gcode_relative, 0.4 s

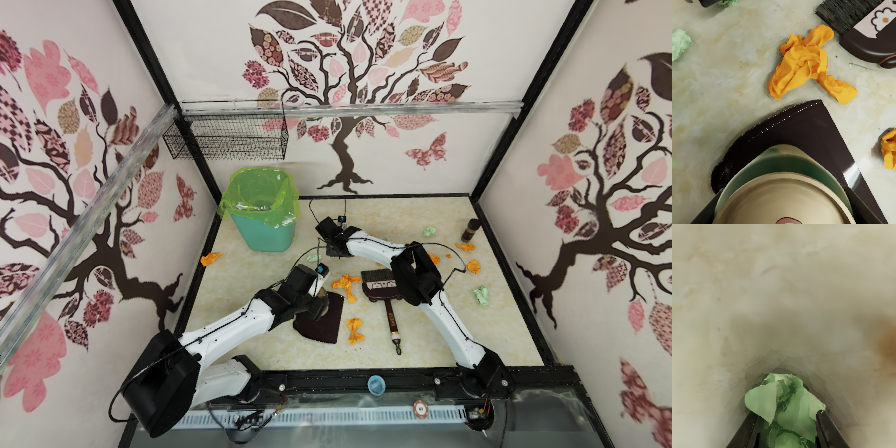R 466 40 14, 53 -2 -85, -7 -100 -2, 34. L 231 122 87, 44 -35 -83, -62 -78 0, 65. Camera -125 56 888, 63 0 -77, -2 -100 -1

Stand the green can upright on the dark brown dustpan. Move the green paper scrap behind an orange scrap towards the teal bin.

T1 G91 G1 X0.5 Y0.0 Z-0.1 A-0.2 B0.3 C-0.2 S0.0
T2 G91 G1 X-0.4 Y-0.2 Z-0.1 A0.0 B0.0 C0.0 S53.5
